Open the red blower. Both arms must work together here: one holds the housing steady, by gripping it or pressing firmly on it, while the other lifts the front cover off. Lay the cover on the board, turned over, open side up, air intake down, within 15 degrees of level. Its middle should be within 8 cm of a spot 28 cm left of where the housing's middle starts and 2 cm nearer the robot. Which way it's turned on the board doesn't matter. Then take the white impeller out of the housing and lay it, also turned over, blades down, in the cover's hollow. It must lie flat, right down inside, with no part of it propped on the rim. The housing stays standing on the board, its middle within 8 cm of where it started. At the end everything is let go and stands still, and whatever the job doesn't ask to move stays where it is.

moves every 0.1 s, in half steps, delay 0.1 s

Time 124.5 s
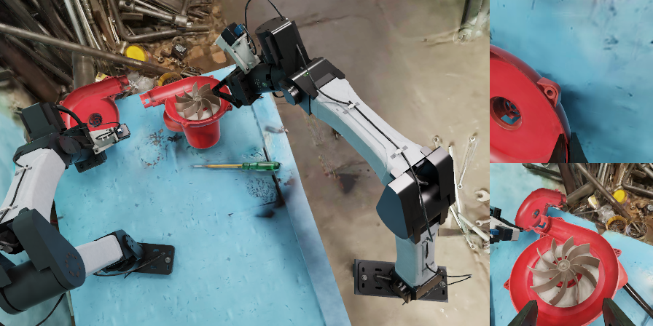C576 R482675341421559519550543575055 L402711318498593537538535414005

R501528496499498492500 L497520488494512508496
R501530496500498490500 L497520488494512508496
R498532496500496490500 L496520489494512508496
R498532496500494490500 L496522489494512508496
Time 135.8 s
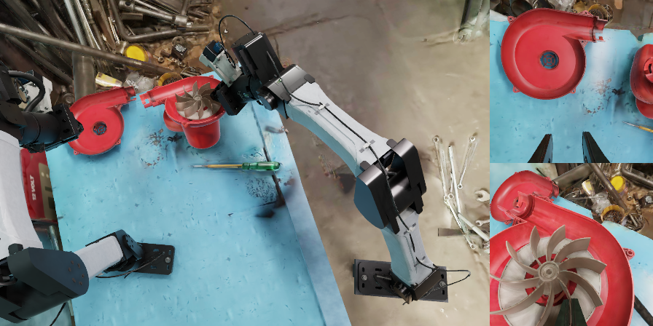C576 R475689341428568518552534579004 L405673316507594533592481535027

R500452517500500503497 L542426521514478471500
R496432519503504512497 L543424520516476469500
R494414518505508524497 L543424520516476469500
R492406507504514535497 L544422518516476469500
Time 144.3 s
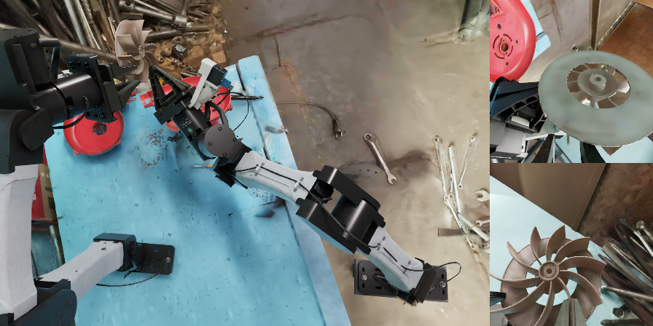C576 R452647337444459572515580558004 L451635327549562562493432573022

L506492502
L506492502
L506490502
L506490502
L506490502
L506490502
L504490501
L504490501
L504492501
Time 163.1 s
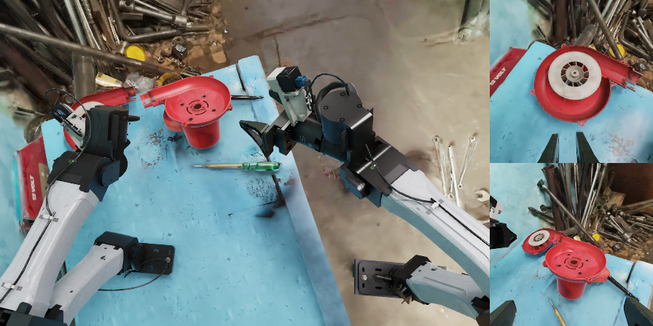C576 R501654319421534551560524576091 L411683313446569548568502573016

hold
hold
hold
hold
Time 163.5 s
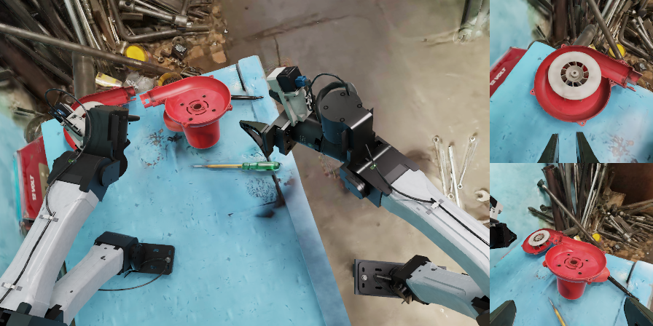C576 R501654319421534551560524576091 L411683313446569548568502573016

hold
hold
hold
hold
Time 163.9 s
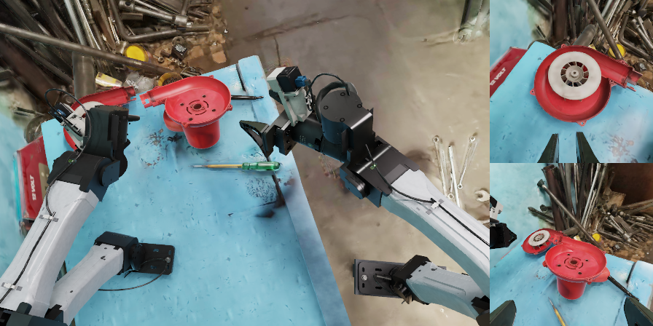C576 R501654319421534551560524576091 L411683313446569548568502573016

done
